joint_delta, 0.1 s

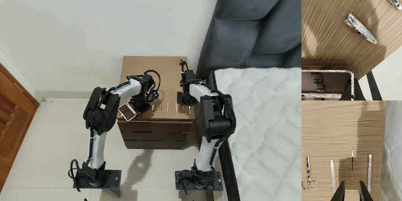R joints 6 107 71 -39 2 7, 395 -195 527, 27 -1 -96, -3 -100 0, 22. L joints -28 120 88 -58 0 23, 346 46 512, 1 0 -100, -78 -63 0, 4. Camera -157 -20 1374, 56 1 -83, 2 -100 0

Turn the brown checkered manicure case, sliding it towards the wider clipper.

R500500500500500500501 L500517485517498500517
